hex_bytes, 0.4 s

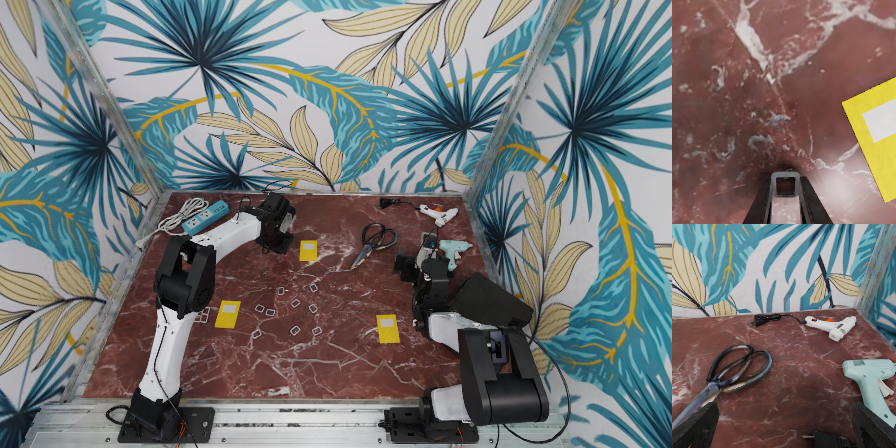R 245 749 512, 8 28 96, 100 2 -8, 92. L -155 864 607, 13 94 32, 91 1 -41, 18. Camera 882, 2 77 63, 100 -2 0

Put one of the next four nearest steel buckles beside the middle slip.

8008008008008008000007FB7FF819800800800B0B
